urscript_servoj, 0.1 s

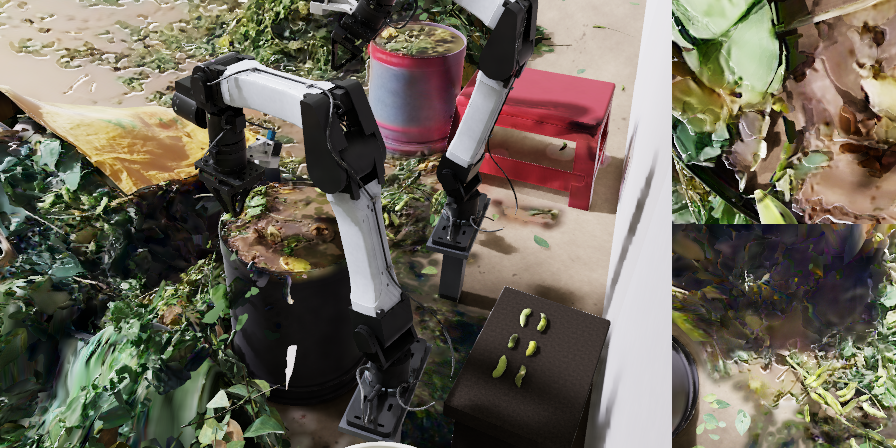R joints -12 76 96 -83 -5 -11, 273 -274 504, 47 0 -88, 0 -100 0, 94. L joints -20 106 101 -83 0 85, 326 109 370, 3 0 -100, -96 27 -3, 12. Camera -196 923 1048, 30 -74 -60, -93 -38 0
servoj([-0.2104, 1.3251, 1.6825, -1.4475, -0.0947, -0.1979]) # right
rq_move(0) # right
servoj([-0.3552, 1.8437, 1.7595, -1.4569, -0.0001, 1.4862]) # left
rq_move(223) # left

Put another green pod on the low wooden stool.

servoj([-0.3566, 1.8690, 1.8408, -1.5574, 0.0005, 1.4862]) # left
rq_move(227) # left
